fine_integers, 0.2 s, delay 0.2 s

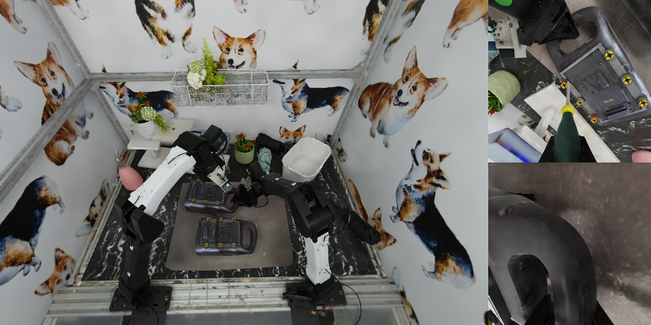R 355 -25 39, 4 66 -75, -9 -74 -66, 32. L 371 50 221, 28 -10 -96, -62 74 -26, 19. Camera -127 -58 880, 65 -1 -76, -2 -100 -1
35513,-2494,3946,-24109,1219,-94,3192,37084,5034,22071,-10250,27143,-2871,1924

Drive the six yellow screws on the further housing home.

35511,-2507,3942,-24114,1203,-98,0,39067,4538,21081,-10510,27121,-3106,0
